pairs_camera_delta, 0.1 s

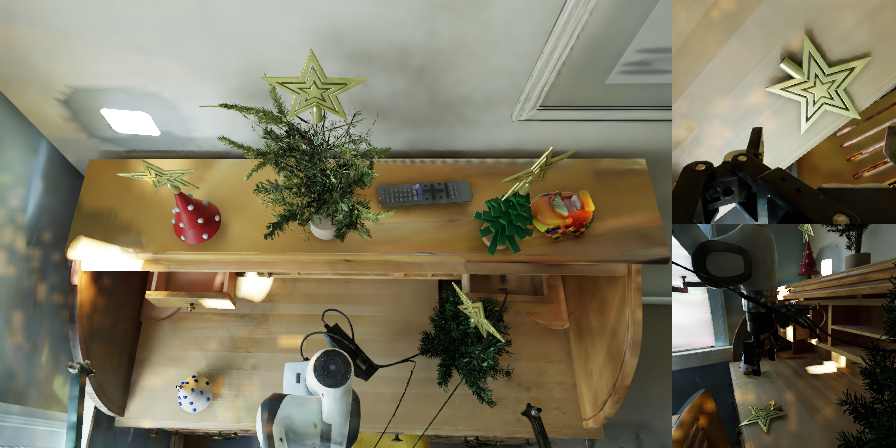R -34 390 1203, -8 39 92, 69 68 -23, 83. Camera 1413, -4 -42 -91

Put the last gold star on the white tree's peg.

position x=-4 y=+29 z=+34 rotation rx=-1.0 ry=-0.9 rz=-6.6 grip=-1
